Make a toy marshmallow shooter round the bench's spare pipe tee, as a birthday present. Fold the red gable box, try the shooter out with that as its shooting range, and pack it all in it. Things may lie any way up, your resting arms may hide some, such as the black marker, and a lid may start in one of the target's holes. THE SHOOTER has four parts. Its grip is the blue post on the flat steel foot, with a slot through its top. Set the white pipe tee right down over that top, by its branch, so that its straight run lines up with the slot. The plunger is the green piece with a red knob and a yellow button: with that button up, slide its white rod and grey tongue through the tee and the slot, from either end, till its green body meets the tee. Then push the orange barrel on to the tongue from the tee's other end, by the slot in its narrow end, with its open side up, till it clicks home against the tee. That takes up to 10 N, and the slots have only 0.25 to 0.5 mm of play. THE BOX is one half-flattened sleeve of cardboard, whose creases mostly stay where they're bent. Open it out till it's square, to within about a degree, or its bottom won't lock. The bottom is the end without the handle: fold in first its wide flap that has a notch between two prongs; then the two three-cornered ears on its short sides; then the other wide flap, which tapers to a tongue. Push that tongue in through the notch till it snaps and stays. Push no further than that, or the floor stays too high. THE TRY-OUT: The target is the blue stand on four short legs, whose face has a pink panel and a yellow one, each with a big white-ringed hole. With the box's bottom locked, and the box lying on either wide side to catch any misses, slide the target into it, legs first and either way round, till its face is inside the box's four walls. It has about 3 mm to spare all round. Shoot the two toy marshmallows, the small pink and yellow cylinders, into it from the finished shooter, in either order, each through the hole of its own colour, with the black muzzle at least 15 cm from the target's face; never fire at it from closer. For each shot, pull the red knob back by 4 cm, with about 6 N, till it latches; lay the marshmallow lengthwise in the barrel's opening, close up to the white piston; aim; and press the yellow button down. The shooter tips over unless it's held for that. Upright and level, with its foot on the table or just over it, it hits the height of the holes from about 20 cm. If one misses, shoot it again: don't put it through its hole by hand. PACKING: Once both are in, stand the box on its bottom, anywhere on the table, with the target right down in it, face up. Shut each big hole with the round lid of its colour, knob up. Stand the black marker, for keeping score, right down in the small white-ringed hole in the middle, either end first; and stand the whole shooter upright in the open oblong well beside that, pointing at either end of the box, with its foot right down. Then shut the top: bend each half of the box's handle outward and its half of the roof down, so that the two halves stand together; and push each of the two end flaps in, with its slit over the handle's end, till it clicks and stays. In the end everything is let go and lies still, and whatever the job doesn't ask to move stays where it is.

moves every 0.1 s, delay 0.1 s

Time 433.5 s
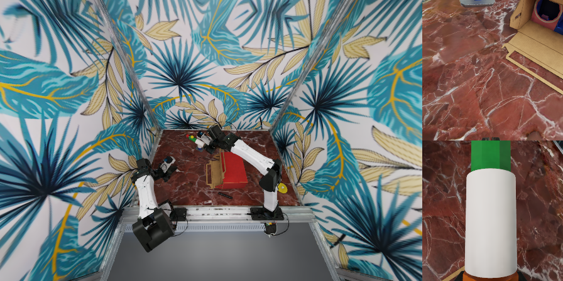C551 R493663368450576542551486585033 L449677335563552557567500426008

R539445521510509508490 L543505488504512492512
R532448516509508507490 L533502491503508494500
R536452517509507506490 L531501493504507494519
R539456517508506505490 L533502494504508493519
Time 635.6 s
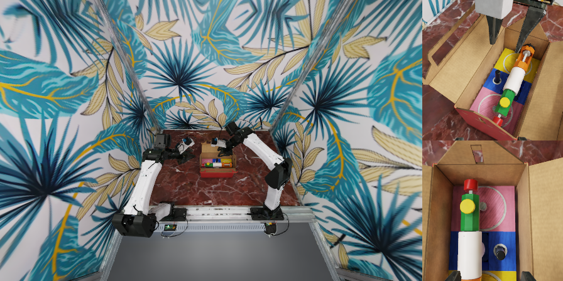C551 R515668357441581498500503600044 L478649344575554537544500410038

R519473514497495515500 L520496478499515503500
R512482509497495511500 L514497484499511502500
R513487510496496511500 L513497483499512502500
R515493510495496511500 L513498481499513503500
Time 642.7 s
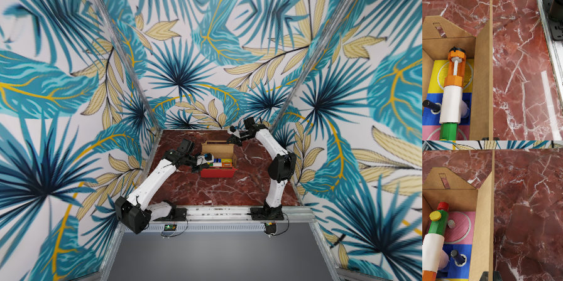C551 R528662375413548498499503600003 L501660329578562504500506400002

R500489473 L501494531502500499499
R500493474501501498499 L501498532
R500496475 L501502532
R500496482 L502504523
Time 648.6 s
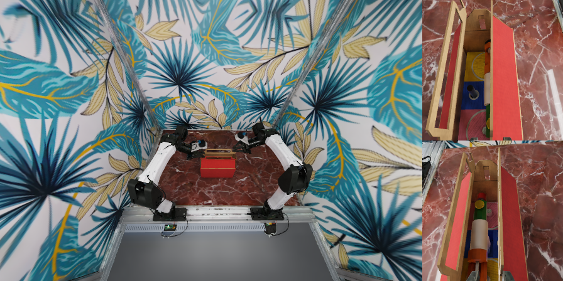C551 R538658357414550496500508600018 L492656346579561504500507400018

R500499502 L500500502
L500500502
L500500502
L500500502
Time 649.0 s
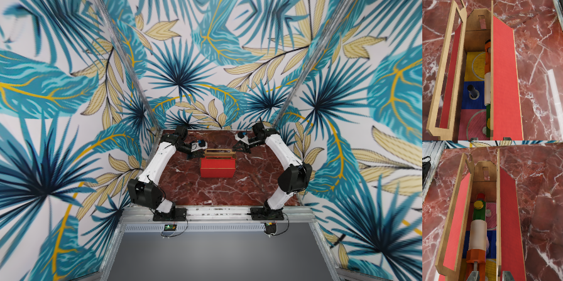C551 R538658358413550496499507600018 L492656346579561504500507400018

L500500502
L500500502
L500500502
hold
hold
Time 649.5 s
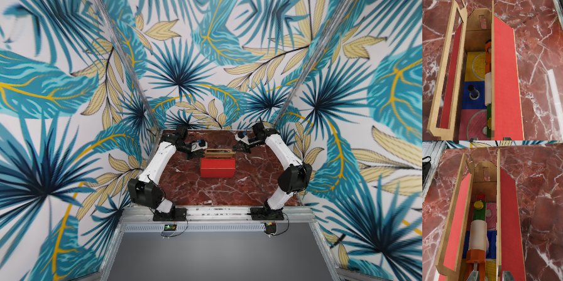C551 R538658358413550496499507600018 L492656346579561504500507400018

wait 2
R498489500500500498500 L488499510502500501500
R497478501 L477500520503500502500
R497479501500500497500 L477501518503501502500
R494487496499500492514 L474507512501503503492
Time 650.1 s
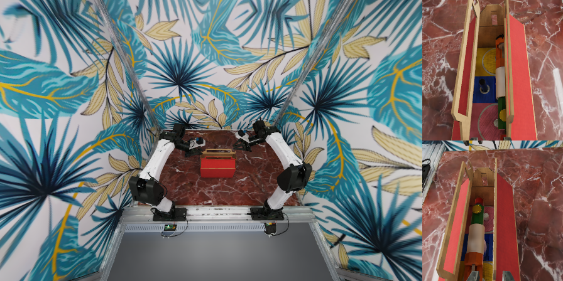C551 R537653359413549497499504600018 L488655352578562508503509400018

R489497491496500487514 L472511507500504503492
R487501491496500484508 L469512508500504502495
R487507493497501482519 L474523498496503502500
R491513495497502481518 L484531486492504501500
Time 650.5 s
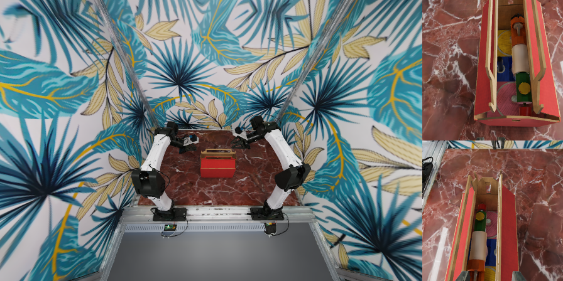C551 R533647357417555495496503600036 L478658358577563510503511401010

R493517496498503481509 L492534478489504500500
R495517497498503483500 L494533478489504500500
R494516498500504482520 L496521485492503499500
R492515499502504482520 L499512489495502499500
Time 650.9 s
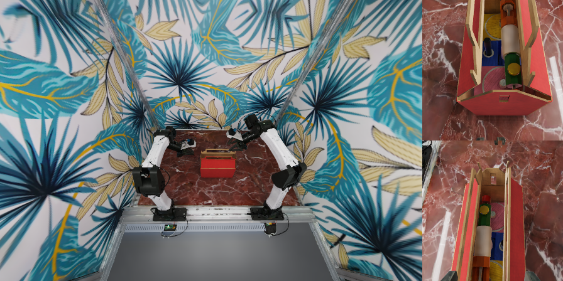C551 R529650355425566493495505600054 L474667355576565503501504400009

R492515499503504482510 L500507491496501499500
R496514500502504485500 L501506491496501500500
R499513502502505486512 L501505491496501500500
R500512502502505487512 L501504492496501500500
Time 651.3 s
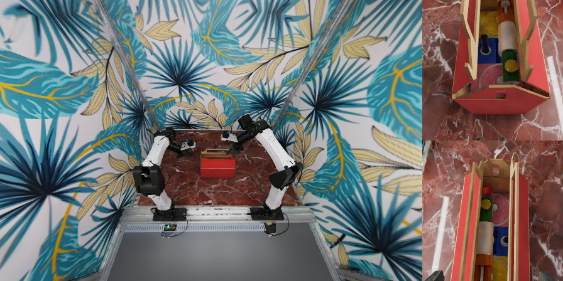C551 R525652354434575495495503600072 L474668354577564502500503400009

R498510500502504487506 L501504492496501500500
R497509498502504487500 L501504492496501500500
R498509499503504487500 L501504492496501500500
R500509500502504489500 L501504492496501500500
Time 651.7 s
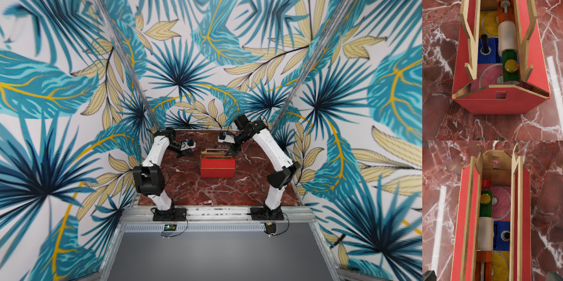C551 R523653353440580496496502600080 L474668354577564502500503400009

R503508502502504492500 L501504492497501500500
R504506504502504494500 L501504494
R504505504501504495500 L501503495
R503505503501503496500 L501501497
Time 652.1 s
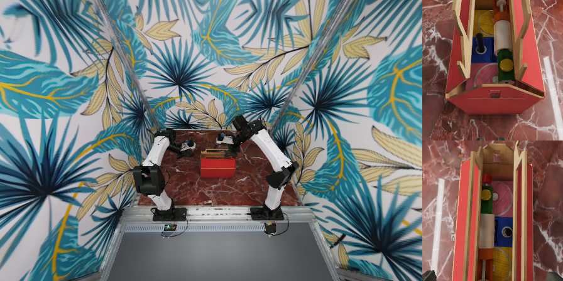C551 R522654352444583497497501600080 L474669353577564500500501400009

R503505503501503496500 L501501497
R502504503502503496500 L501501497
R502504503502502496500 L501501497
R502504503502502497500 L501501497
R502504503502502497500 L501500498
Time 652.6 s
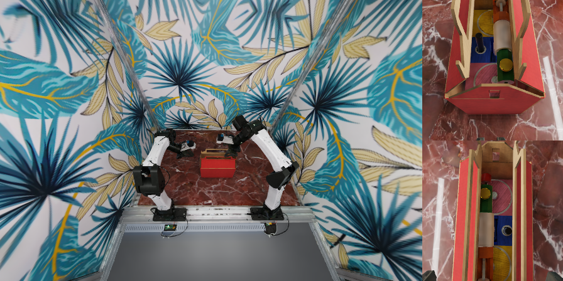C551 R523654352445583498498502600080 L474669353577564500499501400009

R502504503502502497500 L501500498
R502504503502502497500 L500500498
R502504503502502497500 L500500498
R502504503502502497500 L501500498
R502504502501502497500 L501500498
R501503501 L501500498
hold
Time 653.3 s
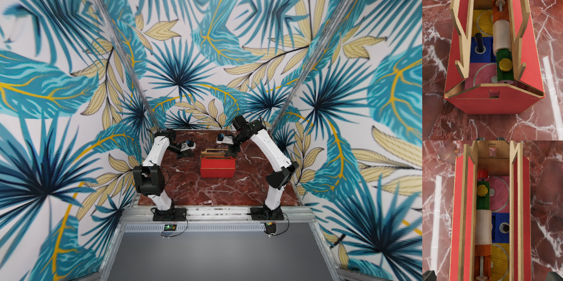C551 R523655353446584499499501600080 L474669353577564500499501400009

hold
hold
hold
hold
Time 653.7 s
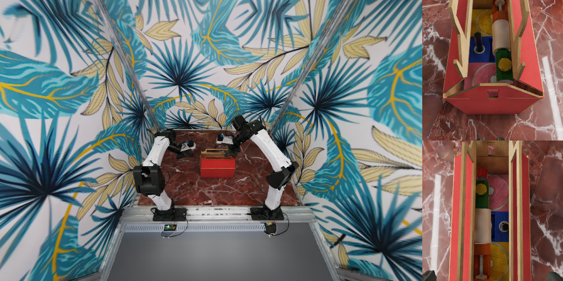C551 R523656353447585499500501600080 L474669353577564500499500400009

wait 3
R495508499
R491516499
R487520499
R486516501503500502500
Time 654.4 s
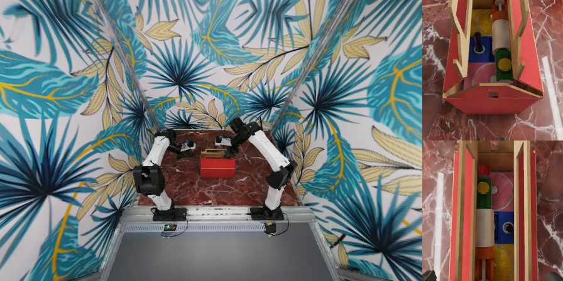C551 R521661352449586496500504600080 L474669353577564500499500400009

R486511503505501503500
R487508504505501504500
R490502505505501504500
R493496505505501503460
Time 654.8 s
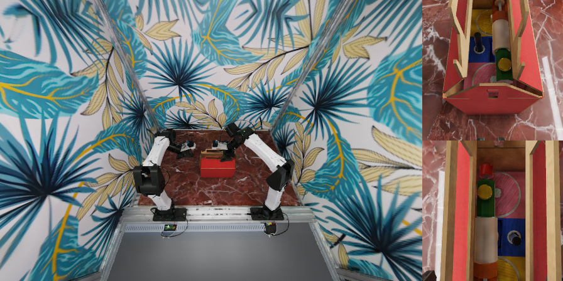C551 R517669351450586496499505600080 L474669353577564500499501400009

R497491504505501503460
R499490502504501502460
R500490500503500502460
R500490499502500503469
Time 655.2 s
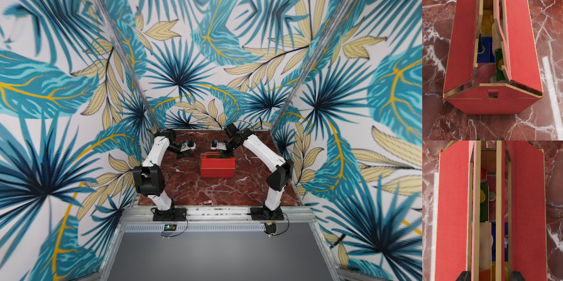C551 R516670353449586498500502600020 L474669352577564500499501400009

R500490498502500503493
R500489497502500503493
R500489497502500503493
R500492497502499503493
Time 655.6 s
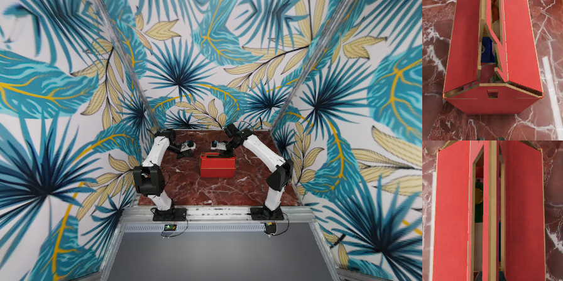C551 R516671353449586499500502600008 L474669352577564500499501400009

R500496497502499503493
R500496497502499503494
R500496497502499503494
R500496498502500503495
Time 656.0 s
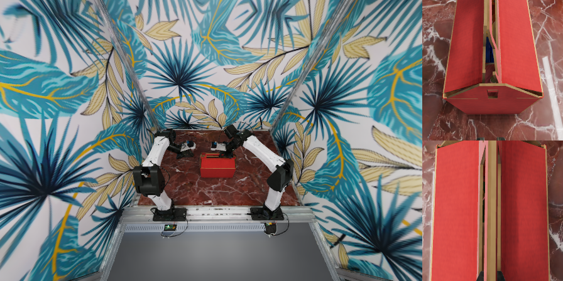C551 R516673353449586498500502600006 L474669352577564500499501400009

R500495499502500503496
R500496499502500503496
R500496500502500503496
R500497500503500503496
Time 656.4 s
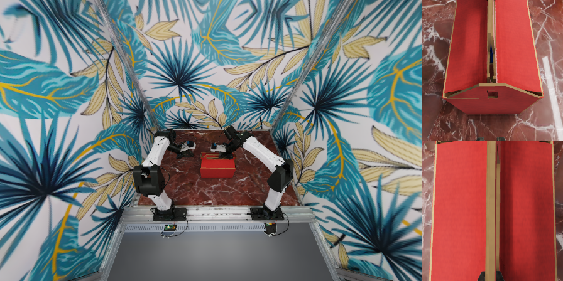C551 R516675352450586498500503600005 L474669352577564500499501400009

R500495501503500503497
R500492501503500503497
R500490502503500503497
R500490502503500503497
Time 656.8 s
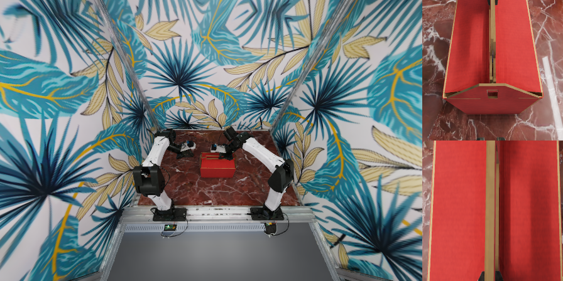C551 R516677352450586498500503600004 L474669352577564500499501400009

R500490502503500503497
R500490502503500503497
R500490502503500503497
R500490502503500503497
R500490502503500503497
R500490502503500503497
R499490501502500503497
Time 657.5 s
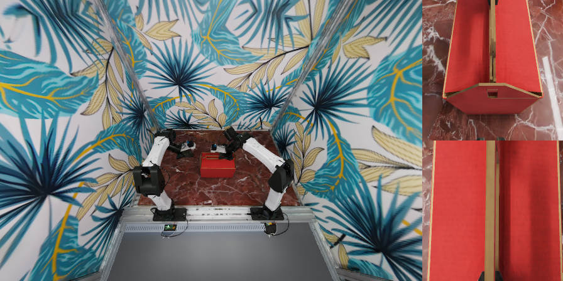C551 R516677352449586498500502600004 L474669352577564500499501400009

R499490501502500503497
R499490502502500503497
R499490502502500503529
R499490502502500503529
R499491501502500502520
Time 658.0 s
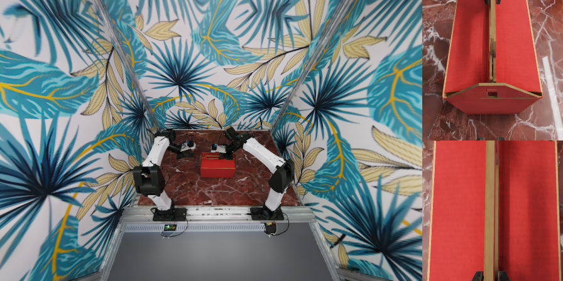C551 R516676352449586499500501600022 L474669352577564500499501400009

R500496500
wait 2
R500503500
R500506500
R500509500
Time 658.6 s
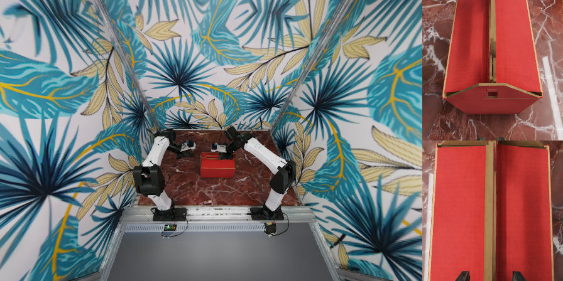C551 R516674352447585501500499600032 L474669352577564500499501400009

R501512499
R501511499
R501507499
R500504499
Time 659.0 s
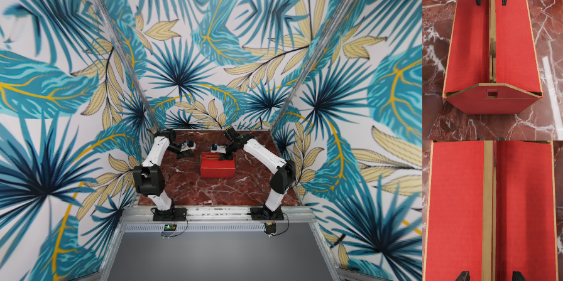C551 R516677352447585501500499600032 L474669352577564500499501400009

R501502499
R501503498
R501503498
R501504498
R502504498
R502504498
R502504497
R501503497
R501503497
R502503498
R502503498
R502506498
R501509498
R501512498
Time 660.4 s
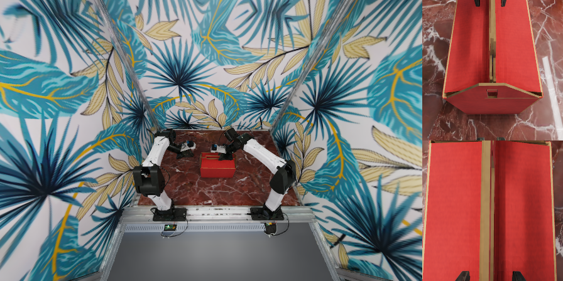C551 R516677352447585501500499600032 L474669352577564500499501400009

R501513498
R501510499
R501509499
R500510499
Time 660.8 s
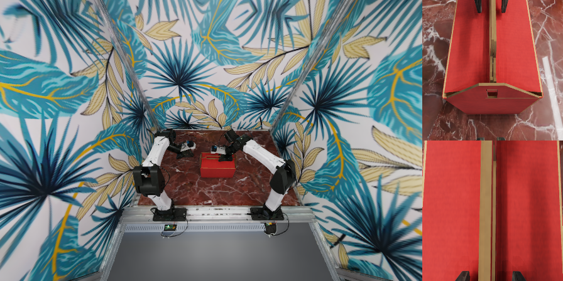C551 R516680352447585501500499600032 L474669352577564500499501400009

R501510498
R501509498
R501508498
R501508498497499499500
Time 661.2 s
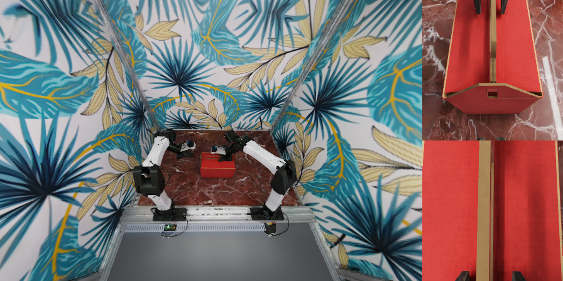C551 R516680352447584502500498600032 L474669352577564500499501400009

R501508498497499499500
R501508498497499499500
R501508497497499499500
R501508497497499499500
R500508497497499499500
R500508497497499499500
R500508497497499499500
R501508497497499499500
R501508497497499499500
R501508497497499499500
R501508497497499499500
R501508497497499499500
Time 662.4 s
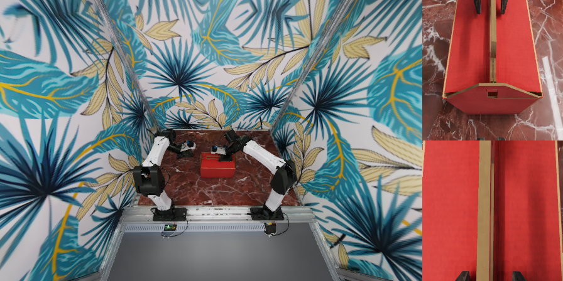C551 R516680352446584502500498600032 L474669352577564500499501400009

R501508497
R501508497
R501508497
R501508497
R501508497
R501508498
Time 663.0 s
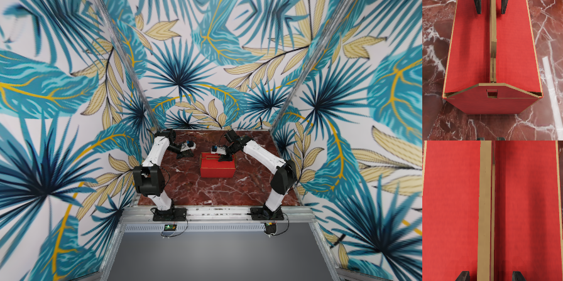C551 R516680352446584501500499600032 L474669352577564500499501400009

R501507498
R501506499
R501506499
R501506499
R501506499
R501506500
R502506500
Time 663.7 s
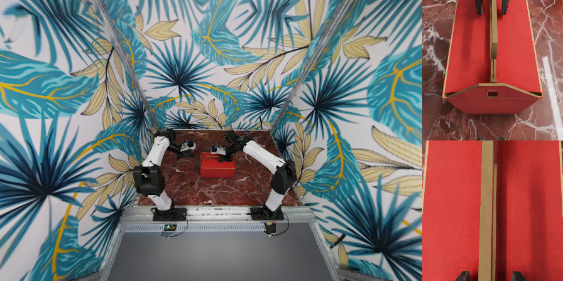C551 R516681352446584500500499600032 L474669352577564500499501400009

R501505500
R501504499
R501503499
R501503500
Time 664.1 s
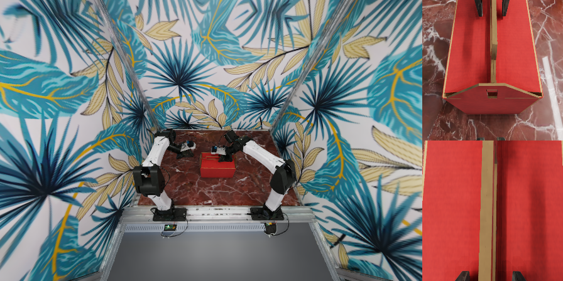C551 R516681352446584500499500600032 L474669352577564500499501400009

R501503500
R501503500
R501503500
R501503500
R501503500
R501503500
R501502500
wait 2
R501500500500501499468
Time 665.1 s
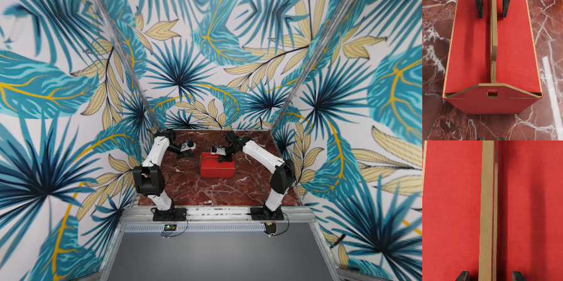C551 R516682352446584499499501600032 L474669352577564500499501400009

R501500501501501499468
R501500501501501499488
R500497501
R500497501
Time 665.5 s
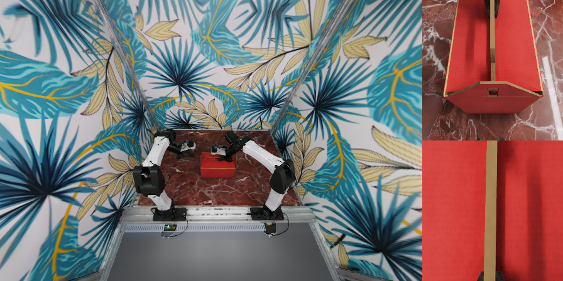C551 R516683352447585499500501600006 L474669352577564500499501400009

R500497501
R500497501
R500497501
R500497501
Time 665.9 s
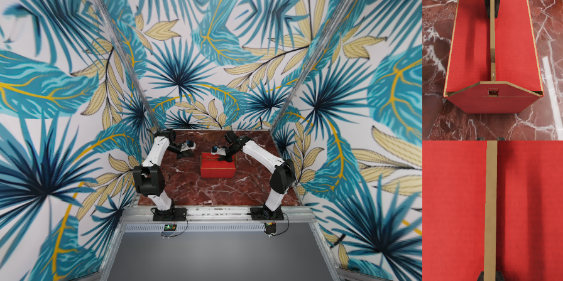C551 R516683352447585499500501600006 L474669352577564500499501400009

R500497501
R500497501
R500497501
R500498501
R500498501
R500498501
R500498501
R500498501
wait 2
L509503500
L518505499
L525507500
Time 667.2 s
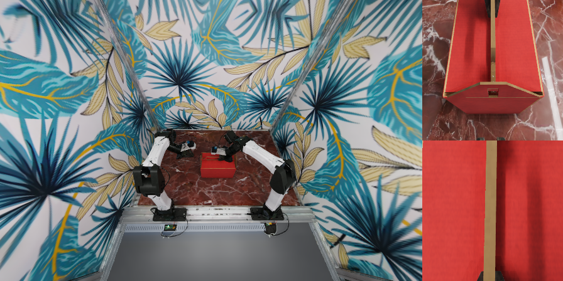C551 R516682352447585500500500600005 L475670352577564499499500400009

L527505502
L522501506503498500500
L518499507503498500500
L515498508503498500500
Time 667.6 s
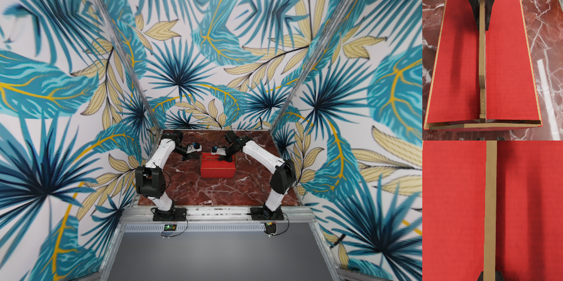C551 R516682352447585500500500600005 L483672350577564496497498400009

L515499507503498500500
L515501505503498500500
L515502505503498500500
L514504505503498501500
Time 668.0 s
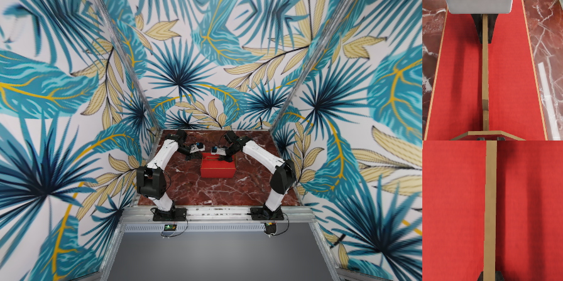C551 R516682352447585500500500600005 L488672351577563497498498400009

L514505507503498501500
R500498501 L509504507504498501500
R500496501 L504501507504498501500
R500494501 L501500507504498501500
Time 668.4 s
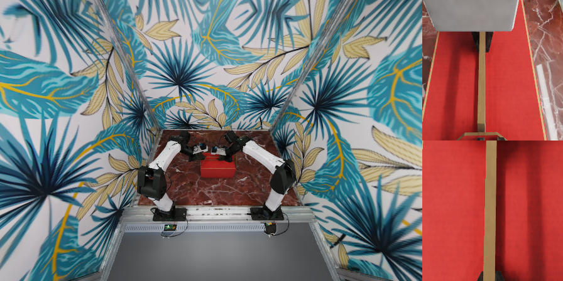C551 R516682352447585500500500600005 L492674350577563496498496400009

R500492501 L500500506504499501500
R500492501 L491497506504499501500
R500492501 L482495505504499501500
R500493501 L476493504504500501500
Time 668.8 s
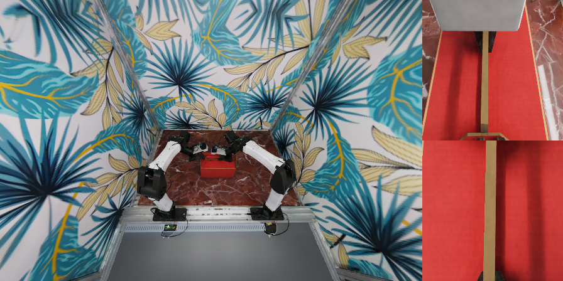C551 R516682352447585500500500600005 L492674351577563497499496400009

R500493501 L476491504504501501500
R500495501 L481489503505502501500
R500496501 L489491503505503500500
R499496501 L491494502504502500500
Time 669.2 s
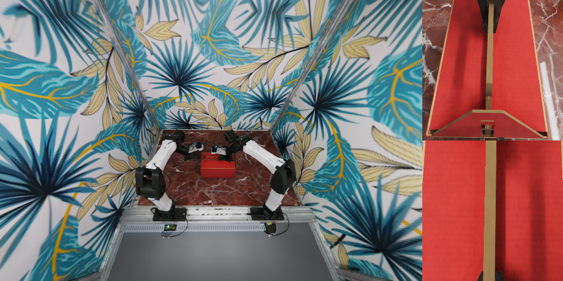C551 R516681352448585500500500600005 L485672351577564499501497400009

R499496501 L491495503503502500500
R499496501 L490495504503502500500
R499497501 L490494505503501499500
R499497501 L490496505503501499500
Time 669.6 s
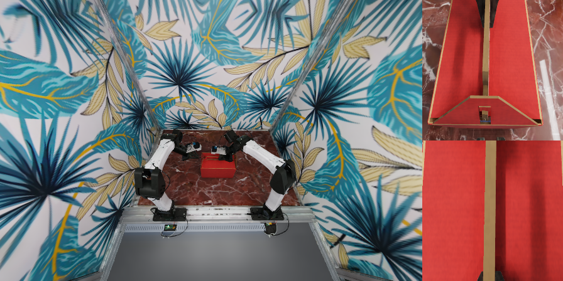C551 R516681352448585500501501600005 L482671351576565499500498400009

R499497501 L491497505
R499497501 L494497505
R499497501 L497497505
R498497501 L499498505
